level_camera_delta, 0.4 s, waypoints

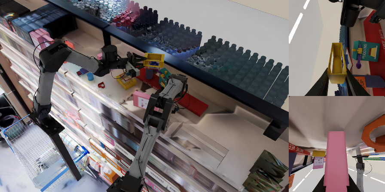R 40 949 788, -66 70 26, -37 -1 -93, 24. L 1 788 922, 99 4 14, -2 99 -16, 36. Camera 1023, 0 75 66, 100 0 0

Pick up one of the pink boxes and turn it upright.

R501504501501500500476 L500500500500500500464
